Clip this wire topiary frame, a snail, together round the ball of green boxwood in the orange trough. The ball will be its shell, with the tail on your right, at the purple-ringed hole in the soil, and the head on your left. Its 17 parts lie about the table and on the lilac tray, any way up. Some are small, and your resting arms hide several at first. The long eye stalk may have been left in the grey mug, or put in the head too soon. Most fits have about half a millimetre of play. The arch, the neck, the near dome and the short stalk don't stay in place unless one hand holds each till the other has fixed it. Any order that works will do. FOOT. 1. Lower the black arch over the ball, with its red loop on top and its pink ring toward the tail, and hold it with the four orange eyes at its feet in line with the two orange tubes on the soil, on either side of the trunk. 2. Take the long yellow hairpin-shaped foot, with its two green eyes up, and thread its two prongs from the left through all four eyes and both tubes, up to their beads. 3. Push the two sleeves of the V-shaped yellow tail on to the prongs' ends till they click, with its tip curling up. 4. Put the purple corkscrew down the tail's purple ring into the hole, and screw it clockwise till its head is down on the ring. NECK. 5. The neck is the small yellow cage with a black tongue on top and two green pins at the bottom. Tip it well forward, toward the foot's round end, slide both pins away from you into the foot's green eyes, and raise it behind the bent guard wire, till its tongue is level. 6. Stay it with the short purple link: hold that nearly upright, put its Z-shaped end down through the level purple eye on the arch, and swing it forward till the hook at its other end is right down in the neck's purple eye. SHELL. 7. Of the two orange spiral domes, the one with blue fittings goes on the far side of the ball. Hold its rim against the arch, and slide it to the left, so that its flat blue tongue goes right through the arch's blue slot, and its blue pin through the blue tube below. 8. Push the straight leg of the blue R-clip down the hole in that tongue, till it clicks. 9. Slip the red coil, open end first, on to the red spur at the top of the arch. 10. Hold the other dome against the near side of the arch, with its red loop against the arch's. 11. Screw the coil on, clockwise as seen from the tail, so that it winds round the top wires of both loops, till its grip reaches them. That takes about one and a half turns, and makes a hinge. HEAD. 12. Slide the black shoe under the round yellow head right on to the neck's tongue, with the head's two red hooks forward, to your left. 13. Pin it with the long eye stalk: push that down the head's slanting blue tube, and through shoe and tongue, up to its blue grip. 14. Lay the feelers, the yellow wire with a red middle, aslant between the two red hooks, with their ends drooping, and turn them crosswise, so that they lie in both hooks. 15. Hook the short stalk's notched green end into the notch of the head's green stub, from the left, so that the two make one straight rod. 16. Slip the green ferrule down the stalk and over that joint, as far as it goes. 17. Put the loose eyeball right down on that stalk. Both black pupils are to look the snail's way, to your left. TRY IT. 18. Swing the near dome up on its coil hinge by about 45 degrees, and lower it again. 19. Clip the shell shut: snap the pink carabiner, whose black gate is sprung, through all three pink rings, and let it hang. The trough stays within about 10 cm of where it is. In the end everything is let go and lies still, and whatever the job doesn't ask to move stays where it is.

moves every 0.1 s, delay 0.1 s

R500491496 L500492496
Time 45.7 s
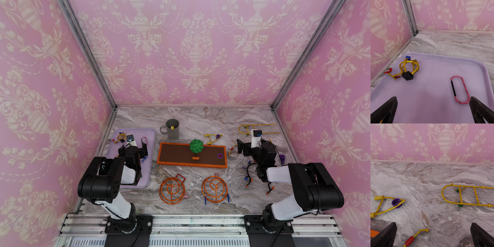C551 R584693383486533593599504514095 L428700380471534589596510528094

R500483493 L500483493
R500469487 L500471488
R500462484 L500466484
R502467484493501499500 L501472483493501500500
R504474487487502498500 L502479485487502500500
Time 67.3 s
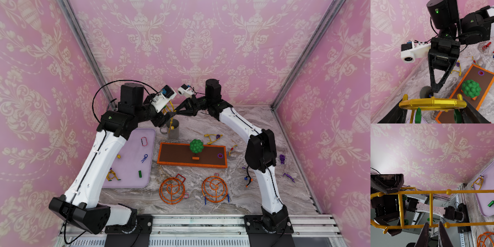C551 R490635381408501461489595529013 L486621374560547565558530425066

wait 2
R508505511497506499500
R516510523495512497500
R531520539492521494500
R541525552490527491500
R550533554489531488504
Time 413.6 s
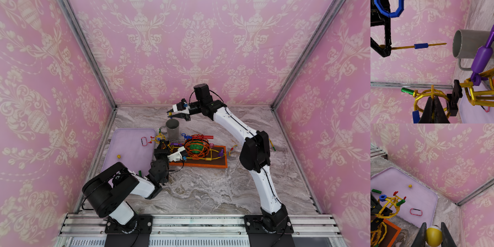C551 R480650390403525492479448583019 L474676370495499600504600501004

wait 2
L502502500
L505502500
L508502500
L510502500
L507503500
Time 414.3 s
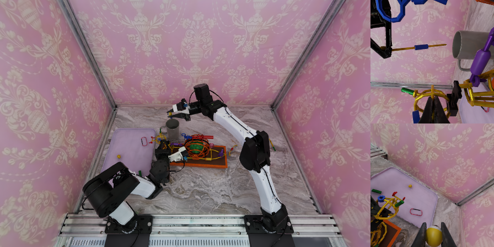C551 R480650390403525492479448583019 L474675370495499600504600501004

L503503500
L501503501
L502503501
L502503501
L502503501
L502503501
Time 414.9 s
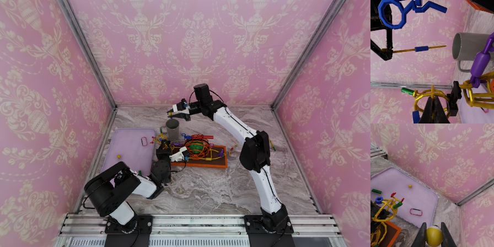C551 R480650390403525492479448583019 L476675370495499600504600501004

L501502500
hold
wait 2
L503501500
L505501500
L507500500
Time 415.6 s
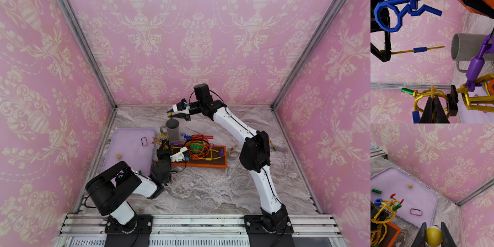C551 R480650390403525492479448583019 L477676370495500600503600501004

L508500499
L507500499
L507500500
L503500500
hold
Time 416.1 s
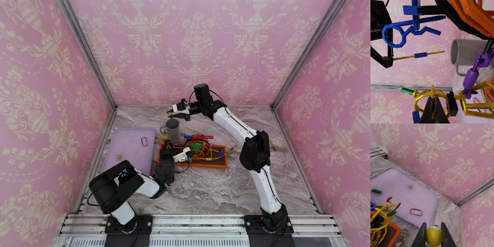C551 R480650390403525492479448583019 L480676370495499600503600501004

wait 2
R500491491498501499490
R500481481496502499490
R503469468493504499490
R505456458492506499490
R508445453492507500490
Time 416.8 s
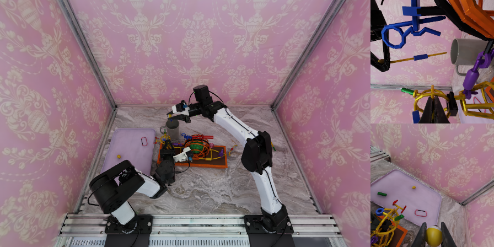C551 R480649385404526491479453586019 L480676370495499600503600501004

R510444454492508500490
R509456458491509500490
R505470462489509498490
R502484472490508498490
R491489475490508498490
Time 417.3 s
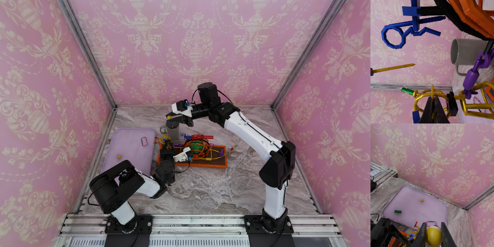C551 R482630366403525493483460590019 L480676370495500600503600501004

R485493477490508498490
R483492480492508498490
R484491483494507499490
R488489489496508500490
R490487491498507501490
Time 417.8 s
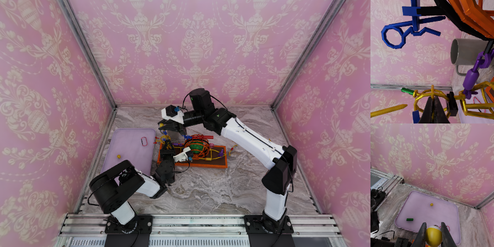C551 R475630357404528493485470594019 L480676370495500600503600501004

R491486493499507502490
R493484494500506503490
R496484497501505503490
R499487500501505503490
R500490502502504503490
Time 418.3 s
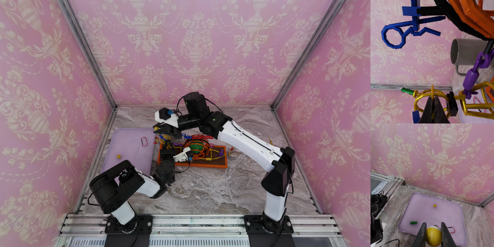C551 R471631353405530496488475596019 L480676370495500600503600501004

R501493503502504504490
R500497502502503503490
R501498502501503502490
R502493501501503503490
R502492501502503503490
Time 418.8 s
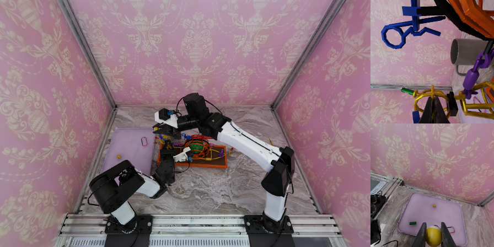C551 R470632354404529497489475596019 L480676370495500600503600501004

R502493500501503502490
R502492500502503502490
R502491500502503502490
R502491499502502502490
R502492499
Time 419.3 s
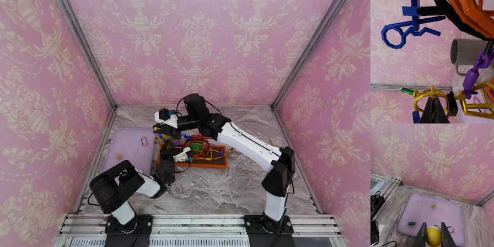C551 R470632354404528498491475596019 L480676370495500600503600501004

R501495499
hold
R500502500
R499503500
R500503500
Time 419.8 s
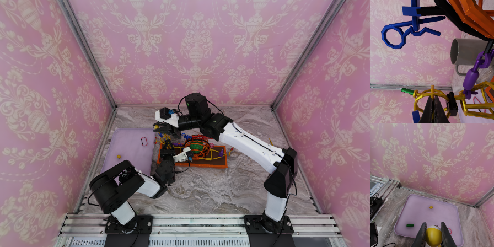C551 R471629354404527500492473596019 L480676370495500600503600501004

R500503500
R500502500
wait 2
L500500500500500500523
L500500500500500500523
L500500493500500500516
L501499488
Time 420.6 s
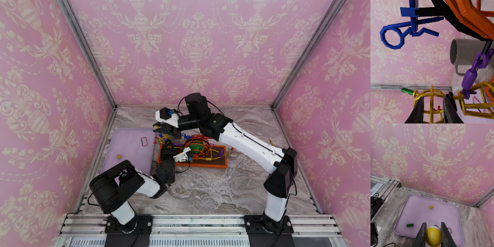C551 R471629354404527500492473596019 L480676370495500600503600500025

L500499484
L495499487
L492499489
L492499490
L493499489
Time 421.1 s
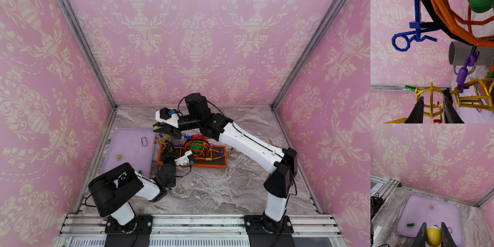C551 R471630354404527500492473596019 L482676365497500600503600500026

L494499488
L494499489
L494499491
L493498494
L492497496
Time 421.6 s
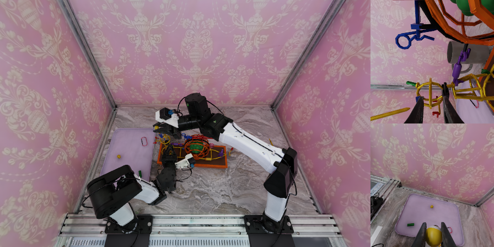C551 R471630354404527500492473596019 L483677362497500600502600500026

L493497497
L494498497
L494498498
L494498498
L495498498
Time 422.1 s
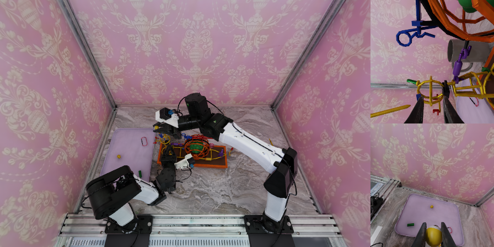C551 R471630354404527500492473596019 L482677361496500600503600500026

L497498499
L498498500
hold
hold
L499499502498500502500
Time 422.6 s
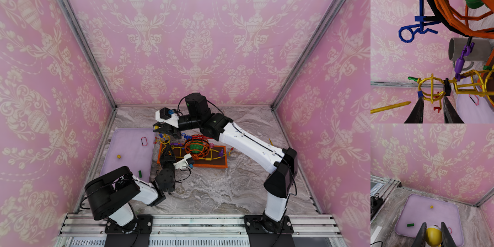C551 R471629354404527499492473596019 L481676361495500600504600501026

L498498503497500504500
L497497504493501506500
L496499506490502509500
L495500505487503510500
L495504503484504511500
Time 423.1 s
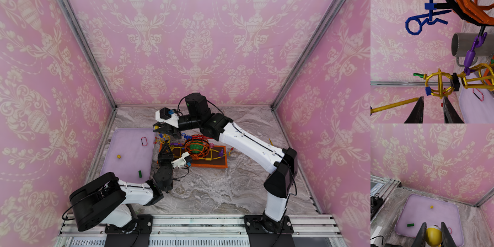C551 R471629354404527499492473596019 L478673361494501600501600499026

L491509498481505512500
L489512494480505512500
L492515494483504510500
L494518494484504509500
L494518495486503508500
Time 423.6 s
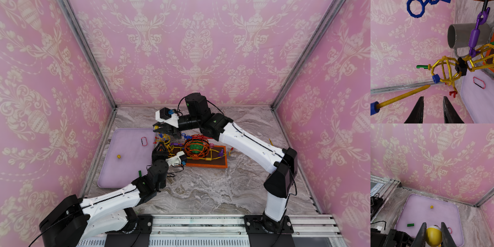C551 R471629354404527499492473596019 L472669360495515599492598484026

L493511495489502506500
L494504495491502503500
L498502497493502501500
L498502497494501501500
L497502497494501501500
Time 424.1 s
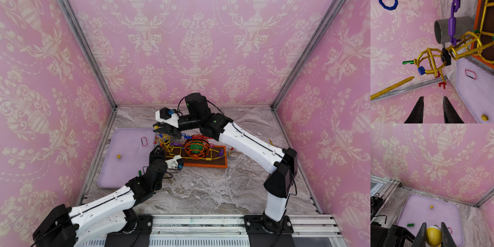C551 R471629354404527499492473596019 L469672357495525597485596475026

L496501497494501501500
L497499498495501500500
L500499499497501499500
L502499500497501499500
L502499501
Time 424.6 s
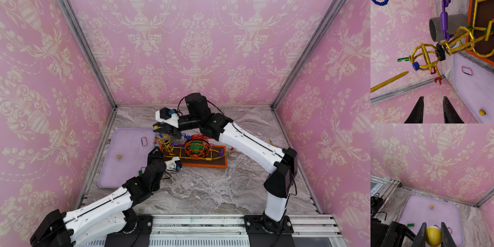C551 R471629354404527499492473596019 L467673356496529596483594471026

L502498501
L502497502
L502497502
L502498501
hold
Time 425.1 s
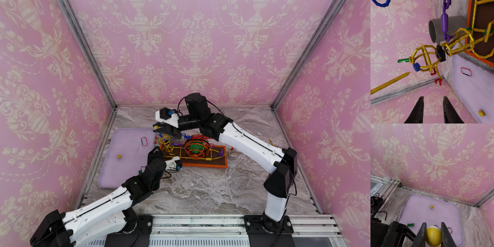C551 R471629354404527499492473596019 L468673356496530595484594470026

hold
hold
R501500501499498499490
R501500502499495498490
R501501501499492497490
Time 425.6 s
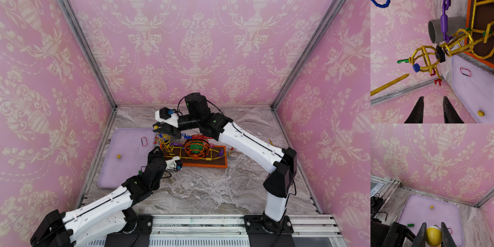C551 R470629353404527498491473596019 L468673356497531595484594469026

R503503500499491496490
R505506499498491495490
R505507497498492495490
R504508496498495496490
R504508496498497497490
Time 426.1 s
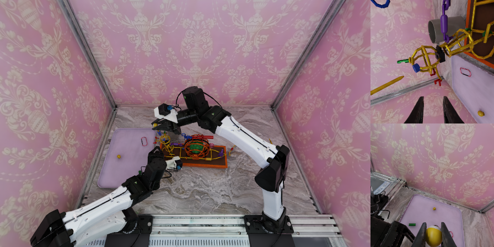C551 R470627354405529489481473594019 L468673356497531595484594469026

R503507497498498498490
R503506498
R503506499
R502505500
R502505501
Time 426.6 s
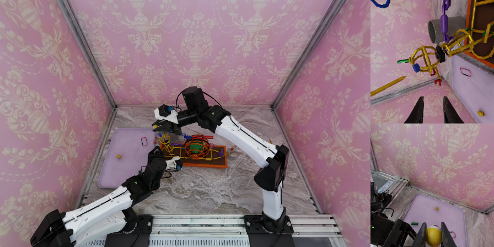C551 R470628353405530487479474594019 L468673356497531595484594469026

R501504500
R501503500
hold
hold
R500497500
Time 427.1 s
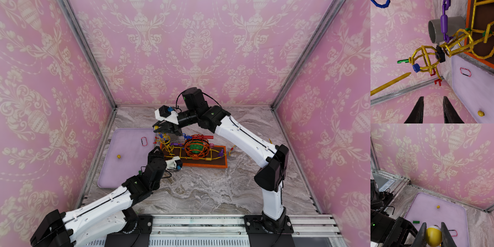C551 R471630353406531486478476595019 L468673356497531595484594469026

R500497500
R500497499
R500497500
R500497500
R500497500
R500497500
R499499502503500501490
R498501504506499502490
R497501504507499502490
R497501504505500502490
R498502504504500501490
R498502504
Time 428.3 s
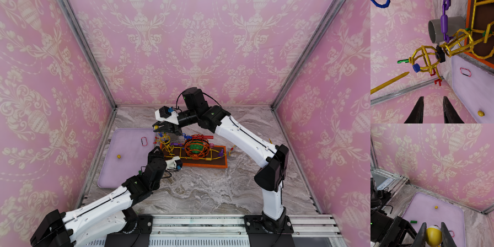C551 R471630354406530486477472593019 L468673356497531595484594469026

R498503503
R498503503
R498503503
R498503503
R498504503
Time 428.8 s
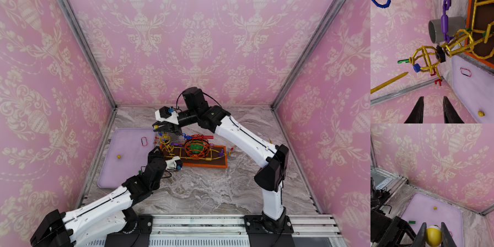C551 R471629354405530487477469592019 L468673356497531595484594469026

R499504503
R499504502
R500503501
R500502501
hold
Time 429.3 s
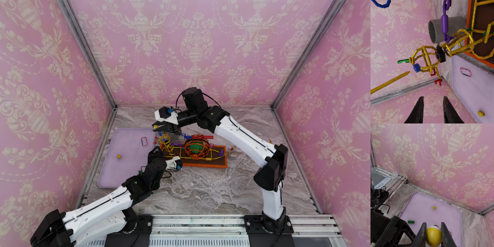C551 R470630354405530487478469592019 L468673356497531595484594469026

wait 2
R500502501
R501504502
R501506502
R501506502
R501504501
R501502501
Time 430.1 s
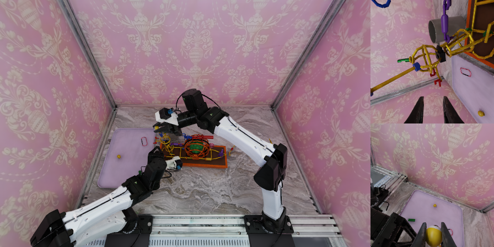C551 R470633356406531488478470593019 L468673356496531595484594469026

R501502501
R501502500
hold
R501497498
R501494498
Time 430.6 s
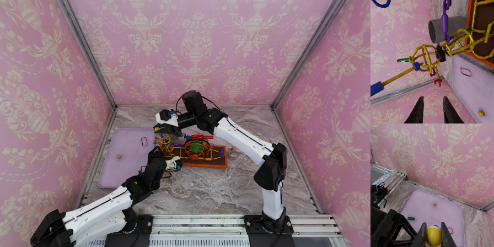C551 R470636357406531488478470593019 L468673356496531595484594469026

R501494497
R501494497
R501494497
R501494497
R501494497
R501494497
R501495498
R501495498
R501495498
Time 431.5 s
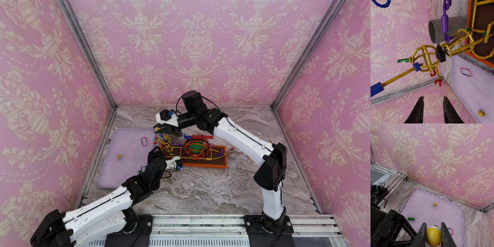C551 R470636356406531487478470593019 L468673356496531595484594469026

R501496499
R501496499
R501496499
R501496499
R501496499
R501496499
R501496499
R501496499
R501496499
R501497500
hold
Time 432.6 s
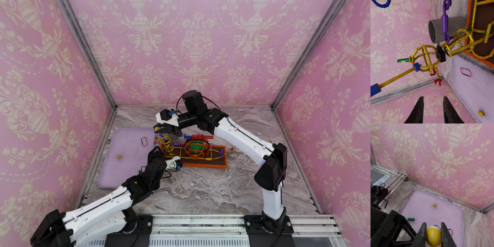C551 R471635356406531487478470593019 L468673356496531595484594469026

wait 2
R500504502
R500508503
R500512504
R500516504
R500519505
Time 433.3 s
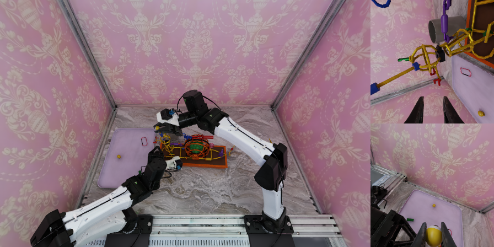C551 R471634356405530487478469592019 L468673356496531595484594469026

R500518505
R500515504
R500515503
R499516503499501500490
R500516504
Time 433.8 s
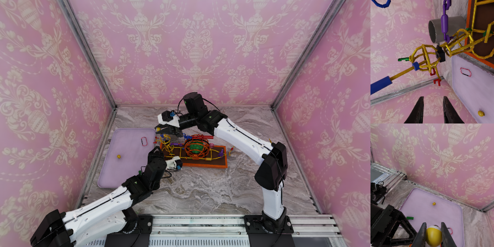C551 R471638358405530487478469593019 L468673356496531595484594469026

R500512503
R500507502
R500505501
R500506500
R500506500
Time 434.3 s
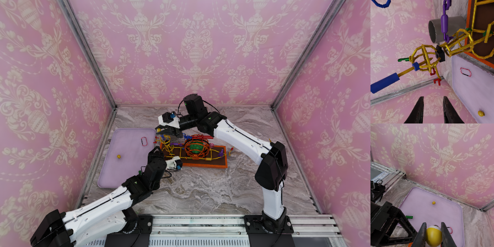C551 R471641359405529488478469593019 L468673356496531595484594469026

R500506500
R500505501
R499504501
R500503501
R500503500
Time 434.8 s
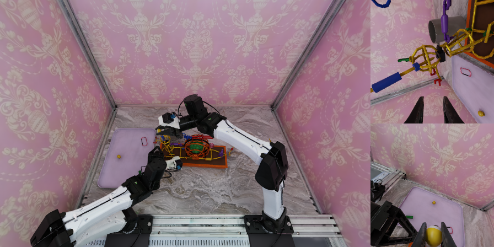C551 R471641359405529488479469593019 L468673356496531595484594469026

R500503500
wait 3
R500503502
R500506503
R501509504
R501512505
R501512505
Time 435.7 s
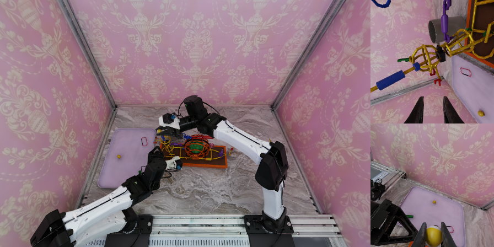C551 R472643359405530488479470593019 L468673356496531595484594469026

R500511504
R500510503
R500511504
R500513505
R500512504
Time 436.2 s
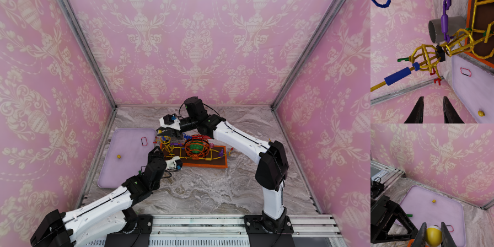C551 R472645360405529488479469593019 L468673356496531595484594469026

R500511504
R500510503
R500509503
R500509503
R500508503
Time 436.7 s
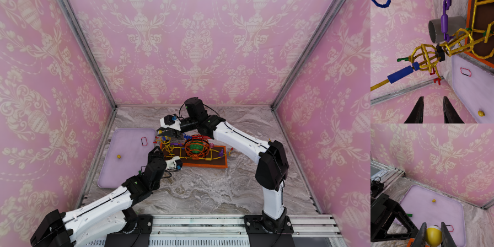C551 R472646360405529488479469593019 L468673356496531595484594469026

R499508503
R499508502
R499508502
R499508502
R499508502
R499507502
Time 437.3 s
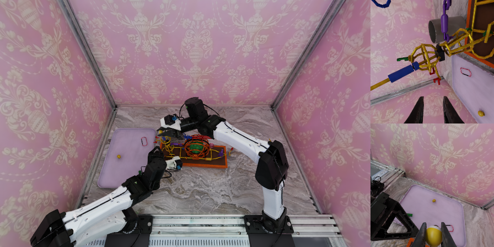C551 R472646360405529488479469593019 L468673356496531595484594469026

R499504501
R500504501
R500504501
R500504501
R500504501
R500504501
R500503501
R500503501
R500503501
R500503501
R500503501
R500503500
R500503500
R500503500
R500503500499500499515
R500503500499500499515
R512499502500500499513
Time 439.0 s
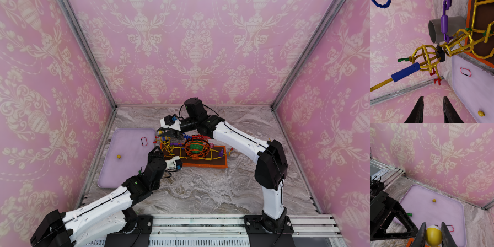C551 R472648361405530488479470593026 L468673356496531595484594469026

R524487501
R535479512497506501500
R541473520491513501500
R543471527485521500500
R542473533481527499500
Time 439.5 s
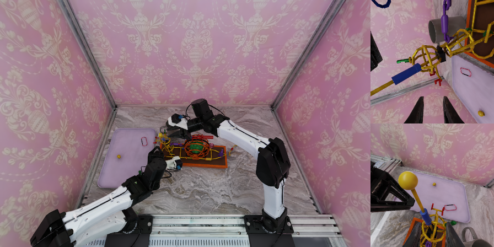C551 R481657368408538493485481597033 L468673356496531595484594469026

R542479535478531498500
R544484536476534498500
R547487534475536499500
R549485533476537501500
R552483531478539503505
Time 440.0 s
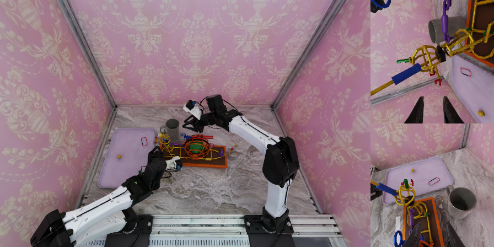C551 R499662385415549518527512596033 L468673356496531595484594469026

R553482530479539504505
R556482527480540505500
R557481526482541506500
R555491518482541505500
R551499513481541503500
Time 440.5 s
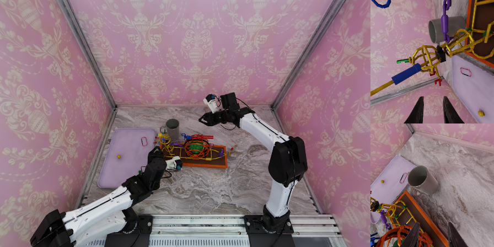C551 R525670399435564541574539555037 L468673356496531595484594469026

R545515501480539500500
R540528494478537496500
R540539484478537493500
R541541481478537490500
R545544476479538487505
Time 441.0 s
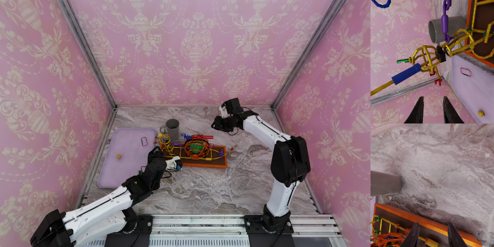C551 R544687397464584541592540500037 L468673356496531595484594469026

R548544474480539484505
R550541470483538482500
R550537468485536480500
R543524473490530482500
R536513479495525485500
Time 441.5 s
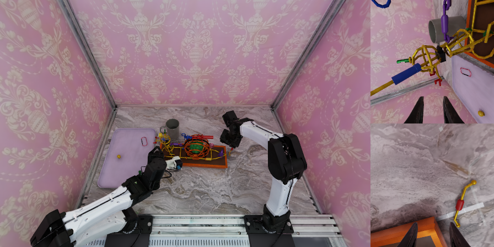C551 R562708383501598521587509452041 L468673356496531595484594469026

R522501490500517490500
R513497494500510494500
R504491502503505498500
R500490506504503500500
R499490506504502500500
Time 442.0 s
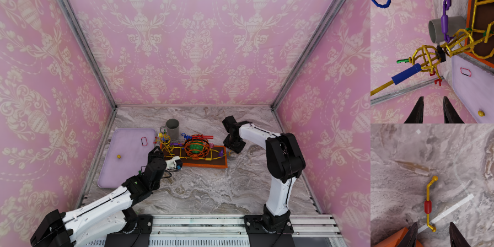C551 R569712378515598515579497439041 L468673356496531595484594469026

R499490507504502500500
R498490506504501501500
R497491506504500501500
R497491506503500501500
R497491505503500501500
